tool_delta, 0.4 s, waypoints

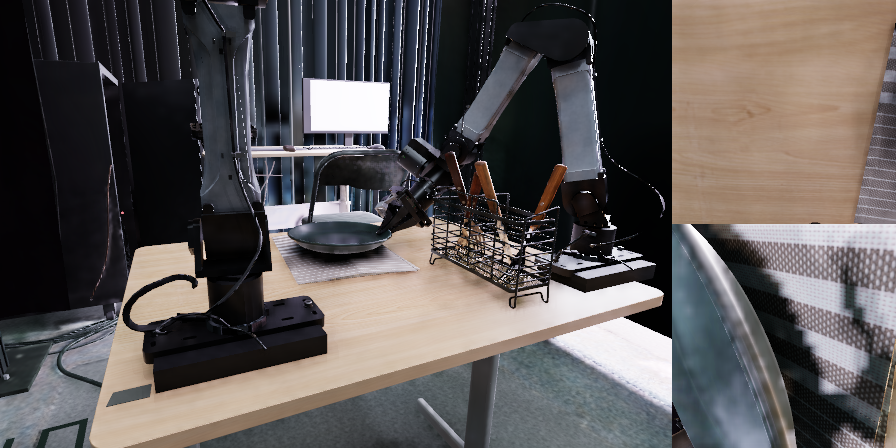R 101 209 780, -73 62 -29, 62 78 12, 7. L -193 82 669, -6 98 16, 92 0 39, 25. Camera 249, 0 24 97, 100 0 0

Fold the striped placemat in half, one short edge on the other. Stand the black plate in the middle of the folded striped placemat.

R515506507501506495493 L499500500500499500501
